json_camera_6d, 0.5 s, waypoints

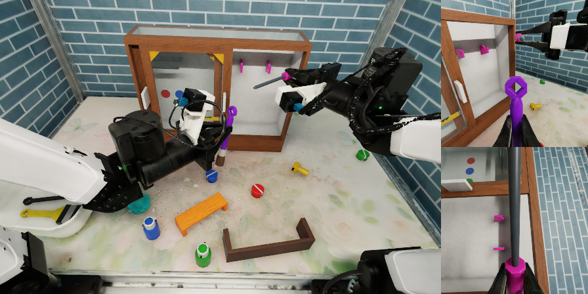R 156 -160 509, -65 -52 55, 5 -76 -65, 18. L 10 -38 478, 77 -42 48, 64 52 -57, 12. Camera 522, 3 -74 -68
{"right": {"position": [0.156, -0.160, 0.509], "rotation": [-0.761, 0.393, -0.516, 0.052, -0.755, -0.653], "gripper": 0.018}, "left": {"position": [0.010, -0.038, 0.478], "rotation": [0.017, -0.744, -0.668, 0.639, 0.521, -0.565], "gripper": 0.012}}

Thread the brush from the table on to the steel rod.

{"right": {"position": [0.156, -0.160, 0.509], "rotation": [-0.761, 0.393, -0.516, 0.052, -0.756, -0.653], "gripper": 0.004}, "left": {"position": [0.033, -0.072, 0.458], "rotation": [-0.099, -0.662, -0.743, 0.644, 0.526, -0.555], "gripper": 0.000}}
